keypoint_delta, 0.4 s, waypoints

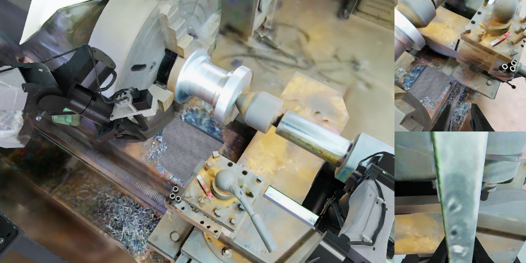R 284 788 213, -4 100 1, -58 -1 -82, 26. L -123 684 398, 69 72 -7, -7 -3 -100, 25. Camera 925, 0 86 50, 100 0 0

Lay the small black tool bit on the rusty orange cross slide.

R499500500486499478517500521 L499492501511490498512488507
